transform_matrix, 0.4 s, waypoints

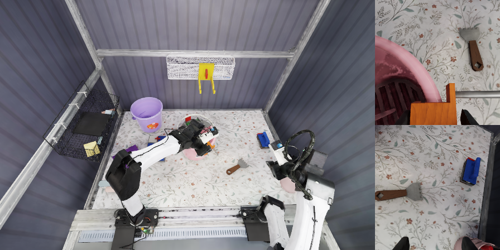R 168 -326 252, 71 2 -71, 29 -92 27, 51. L 294 -49 184, 27 -62 -73, -92 -40 0, 49. Camera -141 71 878, 64 -2 -76, -2 -100 1
right matrix: 0.644 0.288 0.708 0.168 0.394 -0.919 0.015 -0.326 0.656 0.269 -0.706 0.252; gripper: 0.051
left matrix: 0.294 -0.915 0.274 0.294 -0.670 -0.402 -0.624 -0.049 0.682 0.000 -0.732 0.184; gripper: 0.049

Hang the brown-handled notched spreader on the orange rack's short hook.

right matrix: 0.564 0.579 0.590 0.184 0.685 -0.726 0.058 -0.303 0.462 0.371 -0.806 0.229
left matrix: 0.290 -0.916 0.279 0.284 -0.671 -0.402 -0.623 -0.025 0.682 -0.006 -0.731 0.228; gripper: 0.050
